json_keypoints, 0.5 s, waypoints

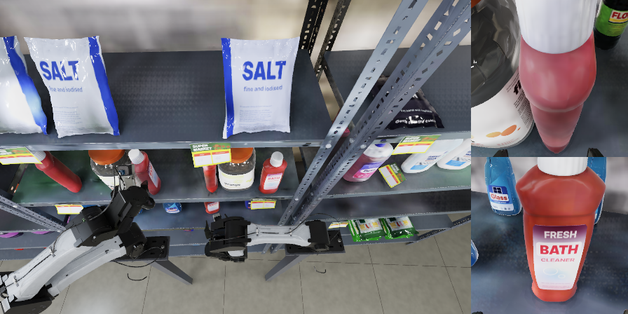R 162 48 162, 91 27 -30, 29 -96 0, 88. L 168 286 553, 85 5 -52, 4 -100 -2, 52. Camera -189 -9 1302, 52 -3 -86, -4 -100 2
{"right": {"points": [52.6, 15.1, 197.6, 146.7, 99.7, 161.6, 177.8, -3.5, 161.8]}, "left": {"points": [65.6, 280.2, 615.2, 169.6, 249.8, 552.2, 166.4, 321.8, 553.5]}}

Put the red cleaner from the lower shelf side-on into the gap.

{"right": {"points": [149.1, 51.0, 193.3, 251.6, 124.3, 155.0, 271.2, 17.6, 157.2]}, "left": {"points": [65.7, 280.2, 615.4, 169.6, 249.8, 552.3, 166.5, 321.7, 553.6]}}
